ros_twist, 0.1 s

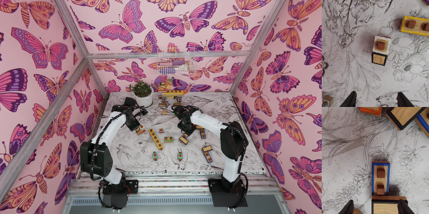R 320 -104 78, 15 -10 -98, -71 -71 -3, 53. L 330 241 148, 25 -5 -97, -76 -63 -17, 48. Camera -121 59 908, 62 1 -79, -1 -100 -2

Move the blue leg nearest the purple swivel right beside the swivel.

right_twist: {linear: {x: 0.000, y: 0.000, z: 0.000}, angular: {x: -0.02, y: 0.01, z: -0.01}}
right_gripper: {position: 0.054}
left_twist: {linear: {x: 0.005, y: -0.001, z: 0.005}, angular: {x: 0.00, y: 0.00, z: 0.00}}
left_gripper: {position: 0.049}
